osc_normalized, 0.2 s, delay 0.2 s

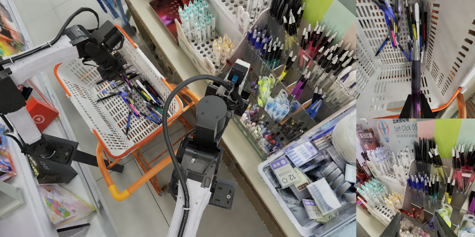R 285 -352 337, 96 -22 -18, -23 -97 -9, 41. L 323 62 89, 0 -21 -98, 75 -65 14, 9. Camera -11 -356 907, 25 20 -95, 25 -96 -14

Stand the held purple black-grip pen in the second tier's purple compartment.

[0.019, 0.340, -0.065, 0.001, -0.159, 0.274, 0.08, 0.033, -0.141, 0.181, -0.328, 0.138, 0.010, 1.00]
